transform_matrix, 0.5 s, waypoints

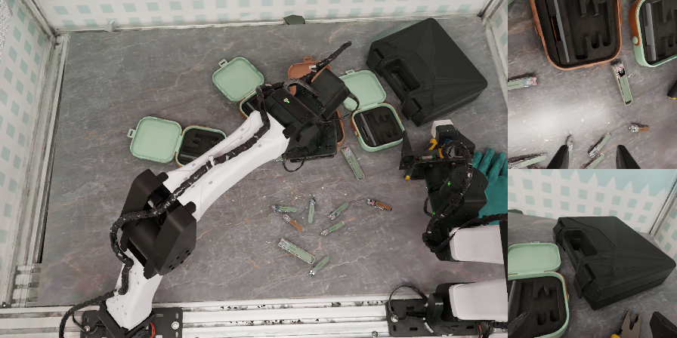R 353 -317 103, 98 -6 -19, -2 -98 18, 91. L 319 -77 123, 17 -33 -93, -5 -94 32, 38. Camera -20 47 880, 37 1 -93, -3 -100 -2
right matrix: 0.196 -0.022 0.980 0.353 0.175 -0.983 -0.058 -0.317 0.965 0.183 -0.189 0.103; gripper: 0.091
left matrix: 0.985 -0.049 0.168 0.319 0.009 -0.945 -0.328 -0.077 0.174 0.324 -0.930 0.123; gripper: 0.038

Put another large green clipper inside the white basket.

right matrix: 0.195 -0.023 0.980 0.353 0.175 -0.983 -0.058 -0.317 0.965 0.183 -0.188 0.103
left matrix: 0.744 -0.667 0.047 0.258 -0.626 -0.720 -0.299 -0.071 0.233 0.193 -0.953 0.115
